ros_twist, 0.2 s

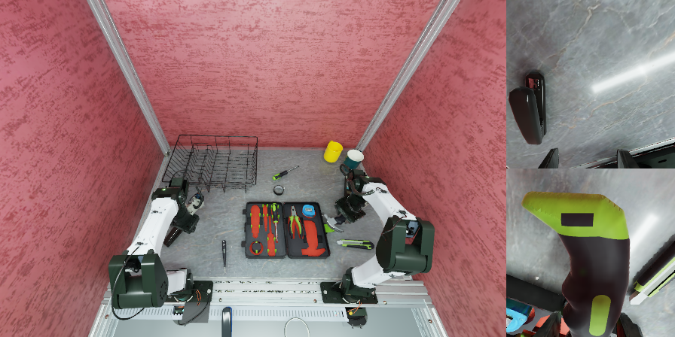R 268 -331 87, -2 0 -100, -88 -48 2, 43. L 207 313 115, 1 0 -100, -42 -91 -1, 43. Camera -113 58 898, 62 0 -78, 1 -100 1

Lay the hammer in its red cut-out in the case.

right_twist: {linear: {x: -0.047, y: 0.091, z: 0.000}, angular: {x: 0.01, y: -0.04, z: 0.70}}
right_gripper: {position: 0.000}
left_twist: {linear: {x: 0.000, y: 0.000, z: 0.000}, angular: {x: 0.00, y: 0.00, z: 0.00}}
left_gripper: {position: 0.043}
